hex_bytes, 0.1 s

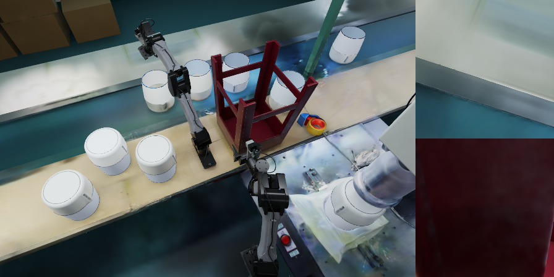R 159 984 665, -37 -10 92, 93 -4 37, 92. L -350 840 1192, -38 70 61, 77 -13 63, 50. Camera 1816, -1 82 58, 100 1 0

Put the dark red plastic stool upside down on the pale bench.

8577EC7738177AB818000800800800800800800753
